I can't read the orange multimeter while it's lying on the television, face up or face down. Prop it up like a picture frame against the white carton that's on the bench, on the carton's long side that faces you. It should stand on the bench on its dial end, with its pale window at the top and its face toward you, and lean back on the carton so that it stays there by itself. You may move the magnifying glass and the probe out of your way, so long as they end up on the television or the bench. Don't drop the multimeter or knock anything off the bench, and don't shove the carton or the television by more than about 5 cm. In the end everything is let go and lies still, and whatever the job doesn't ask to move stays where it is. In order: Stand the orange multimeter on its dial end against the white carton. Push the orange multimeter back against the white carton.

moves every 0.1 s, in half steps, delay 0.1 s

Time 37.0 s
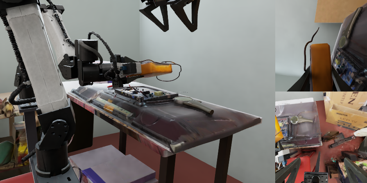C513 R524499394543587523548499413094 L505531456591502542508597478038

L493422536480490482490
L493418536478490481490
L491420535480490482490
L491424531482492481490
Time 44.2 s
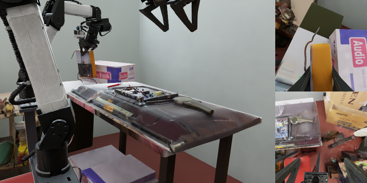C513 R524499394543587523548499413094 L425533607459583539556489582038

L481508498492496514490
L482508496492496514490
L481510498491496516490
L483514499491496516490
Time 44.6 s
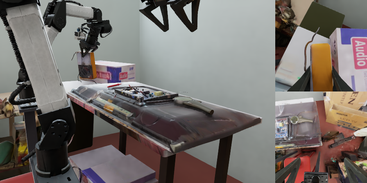C513 R524499394543587523548499413094 L425535608458583537555491583038

L481510498491496516490
L478504495491498516490
L479498493493498515490
L477494492493498515490
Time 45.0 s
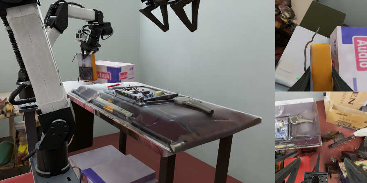C513 R524499394543587523548499413094 L426537609457583536555493583038

L477496492493498515490
L477496492493498515490
L477496492493498515490
L477496492493498515490
L477496492493498515490
L477496492494498513490
L479496493495498511490
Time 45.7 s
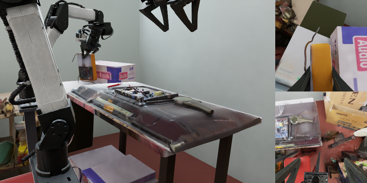C513 R524499394543587523548499413094 L426537608456583534555494583038

L483496494498498510490
L486494496499498508490
L490496498499498506490
L490496498499500506490
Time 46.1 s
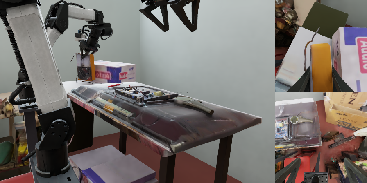C513 R524499394543587523548499413094 L424537608455583533555496584038

L490498498499500506490
L490498498499500506490
L490498498499500506490
L490498498499500506490
L490498498499500506490
L490498498499500506490
L493498497
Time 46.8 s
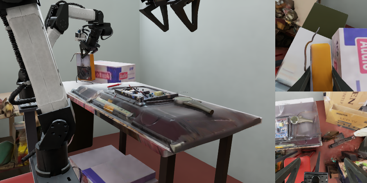C513 R524499394543587523548499413094 L424537608454582533554497584038

L493500497
L495500498
L496500498
L497502497
L497510497496500505490
L496518498495500506490
L498526499492500507490
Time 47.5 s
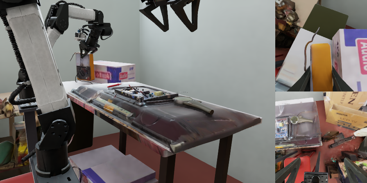C513 R524499394543587523548499413094 L423537608453582533555498584038

L500532500491500509490
L502530501492500507490
L502526501493500506490
L504516502496500505490
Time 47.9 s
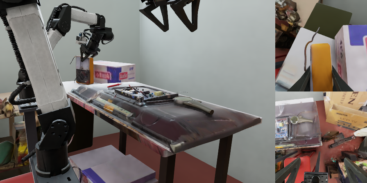C513 R524499394543587523548499413094 L423542608450581530555503584038

L504514502
L503514499
L503514497
L503514497495500502523
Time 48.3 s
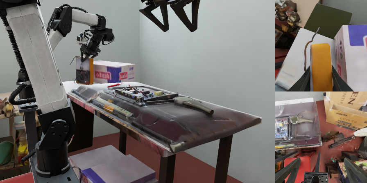C513 R524499394543587523548499413094 L423542609449581530555504584038

L503514497495500502523
L502514496495500502522
L503518493493500501500
L504520491492500499500
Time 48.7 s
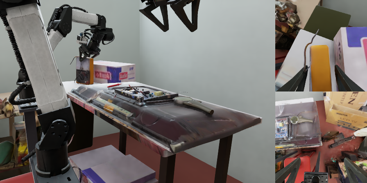C513 R524499394543587523548499413094 L423541610448579531555503584060

L504520491492500499500
L505522489490500498500
L509522495493500497500
L510522498493500497500
L515520505495500496500
L517520510498500495500
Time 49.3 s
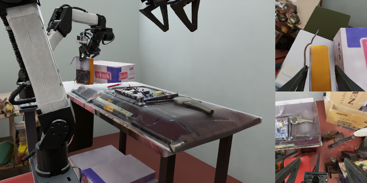C513 R524499394543587523548499413094 L423541610448579532555502584060

L520522513499500493500
L521524516501500492500
L525524522502500490500
L529524528505500489500
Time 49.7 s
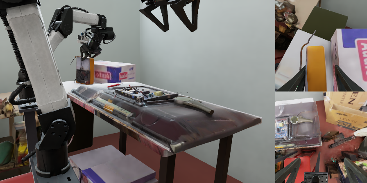C513 R524499394543587523548499413094 L425541612449579534555500584060

L532524532506500487500
L531526529506500487500
L528526526505500489500
L527526523505502489500
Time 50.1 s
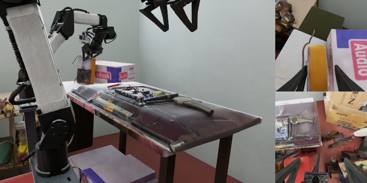C513 R524499394543587523548499413094 L427540616451579537555495584060

L527524523505502489500
L525524522503502488500
L525524522502502490500
L525524522502502490500
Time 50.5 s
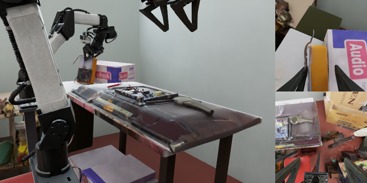C513 R524499394543587523548499413094 L428540618453579539554491583060

L521526516500502491500
L519526511499502493500
L516526509499502493500
L516526509499502493500
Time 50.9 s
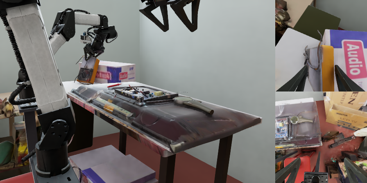C513 R524499394543587523548499413094 L429541619453579540554489583060

L516526507499502493500
L515526507496502494500
L514526504496502494500
L514526504496502494500
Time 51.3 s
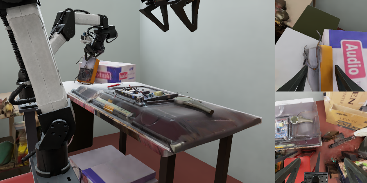C513 R524499394543587523548499413094 L430540620454579541554488583060

L514526504496502494500
L514526504496502494500
L514526504496502494500
L512526503495502496500
L511526500493502497500
L508522497493502497500
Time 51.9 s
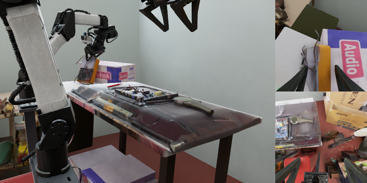C513 R524499394543587523548499413094 L430541621455579542554487583060

L506516496495502498500
L506508496
L506506496
L504506495
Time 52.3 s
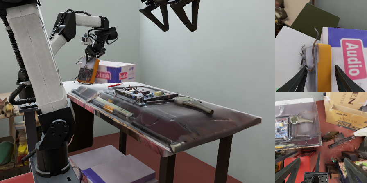C513 R524499394543587523548499413094 L431543621455579541554487583060

L504506495
L504506495
L504506495
L504506495
L504506495
L504506495
L504506495
L502506496496500498519
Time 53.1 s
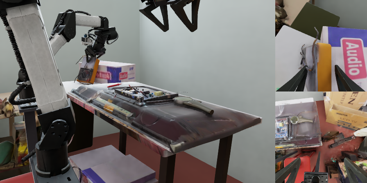C513 R524499394543587523548499413094 L431543621455579541554487583060

L502504496496500498519
L502504496496500498510
L502504496
L501504498
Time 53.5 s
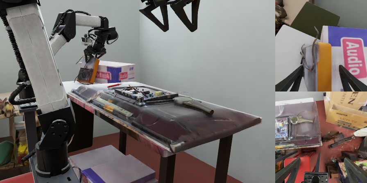C513 R524499394543587523548499413094 L431543621456580541554487583079

L501504498
L501492498502500496500
L502480496507500494500
L500462496513500491500
L497442492520500485500
L495402487529500480500
L492374483535500476500
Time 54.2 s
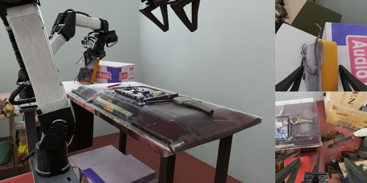C513 R524499394543587523548499413094 L430546619455580540554488583079

L489372480535500476500
L487388475531500481500
L484412471522500486500
L485426469518500490500
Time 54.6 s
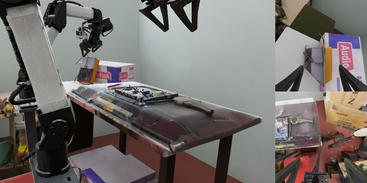C513 R524499394543587523548499413094 L428532616462578549553474581079

L491442476514500493500
L496452485512500492500
L500458491511500494500
L499464493511500494500
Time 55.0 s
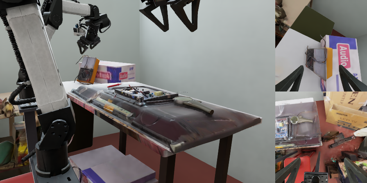C513 R524499394543587523548499413094 L426528613463578551552472581079

L501464492511500494500
L499462493511500494500
L501458494511500494500
L501458494511500494500
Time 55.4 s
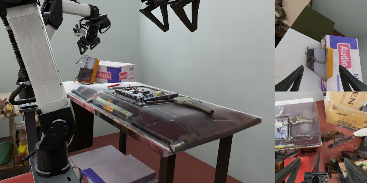C513 R524499394543587523548499413094 L426529613463578551552472581079

L501458492511500494500
L501458492511500494500
L501458494511500494500
L501458494511500494500
L501458494511500494500
L501458494511500494500
L501458494511500494500
L499460493511500494500
L498470495509500495500
L498486499
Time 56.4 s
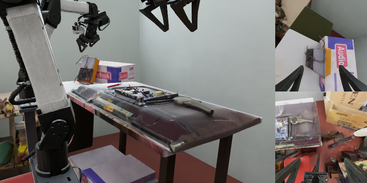C513 R524499394543587523548499413094 L425524613465577554551468580079

hold
L501508503
L501508503
L501508503
L501510503
L501510503
L502508501
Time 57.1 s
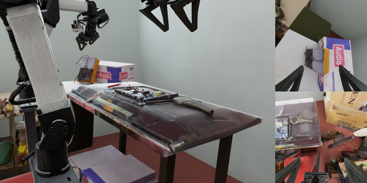C513 R524499394543587523548499413094 L425523612466576555551466579079

L502508501
L501508503
L499508502
L500508500
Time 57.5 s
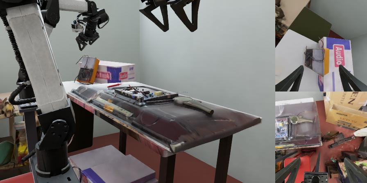C513 R524499394543587523548499413094 L425523612466576555551466579079

L502508501
L501506503
L501506503
L501506503
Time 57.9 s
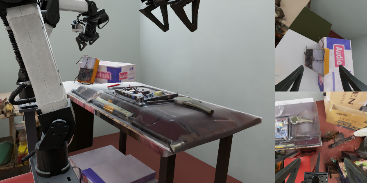C513 R524499394543587523548499413094 L425523612466576555551466579079

L501506503
L501506503
L501506503
L501506503
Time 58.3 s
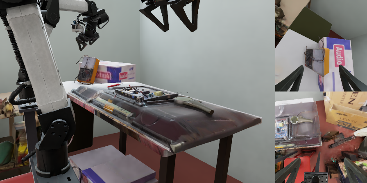C513 R524499394543587523548499413094 L425523612466576555551466579079

done
